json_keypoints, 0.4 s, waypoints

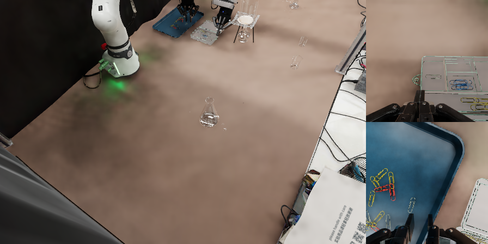R 81 -21 47, 1 -1 -100, 95 32 0, 24. L 299 -40 27, 0 -64 -77, -100 1 0, 2. Camera 845 -1142 900, -36 44 -82, 83 55 -7
{"right": {"points": [79.7, -19.7, 167.0, 59.7, -27.9, 46.9, 101.6, -13.5, 47.1]}, "left": {"points": [300.0, 37.2, 119.6, 288.5, -39.6, 27.5, 310.4, -39.8, 27.5]}}

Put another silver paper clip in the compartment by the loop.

{"right": {"points": [56.9, -20.5, 145.5, 35.3, -22.3, 25.4, 79.1, -18.1, 25.6]}, "left": {"points": [300.0, 37.0, 119.6, 289.4, -39.8, 27.5, 309.4, -40.0, 27.5]}}
